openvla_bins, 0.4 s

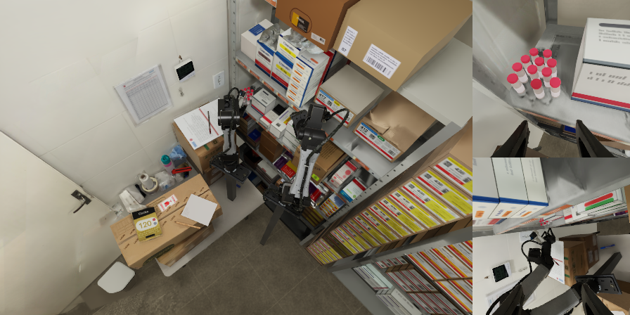R 248 -152 1160, -11 -36 93, 34 86 38, 60. L 34 -309 1637, 42 -45 79, 86 48 -18, 50. Camera 1407, 0 -44 -90

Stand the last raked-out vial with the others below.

128 128 128 128 128 128 164 128 128 129 127 128 129 136
